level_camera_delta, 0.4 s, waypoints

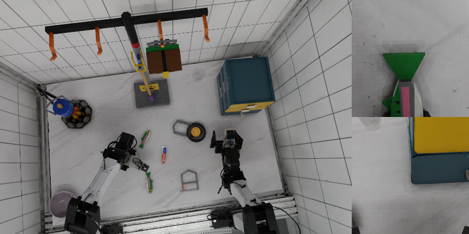R 230 1091 134, -1 46 89, 100 -1 2, 94. L -226 1149 18, 0 100 -2, -44 -2 -90, 27. Camera 1164, 0 98 19, 100 0 0

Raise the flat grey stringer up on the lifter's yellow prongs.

R500500500 L497499502501500501490
